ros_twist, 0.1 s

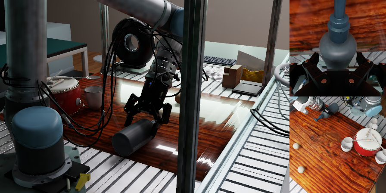R 258 -135 42, -62 7 -78, -11 -99 0, 89. Camera -516 -587 507, 81 45 -37, 49 -87 0

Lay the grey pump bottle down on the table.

twist: {linear: {x: 0.002, y: -0.001, z: -0.010}, angular: {x: 0.00, y: 0.00, z: 0.00}}
gripper: {position: 0.089}
